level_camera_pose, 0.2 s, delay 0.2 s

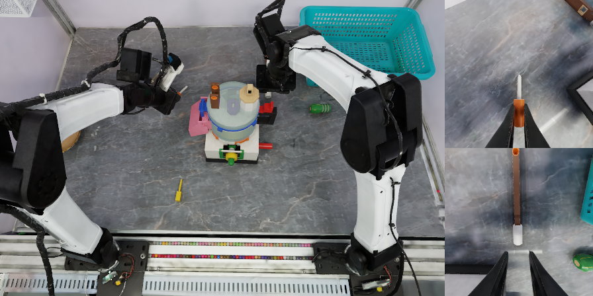R 122 636 449, 1 96 27, 100 0 -5, 32. L -162 644 431, 36 80 48, 82 -2 -58, 14. Camera 693, -3 92 38, 100 3 0
R530659362501596527600500495032 L459661358536580548582498442014

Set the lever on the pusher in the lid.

L460660359536578550581499442000
